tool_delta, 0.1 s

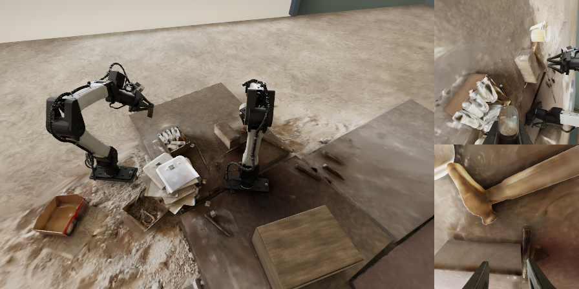R 162 786 822, -7 100 6, 58 9 -81, 37. L -329 682 845, 79 57 22, 60 -79 -10, 15. Camera 887, 0 75 66, 100 0 0

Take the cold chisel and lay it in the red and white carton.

R480524518490486502501 L500500500500500500485
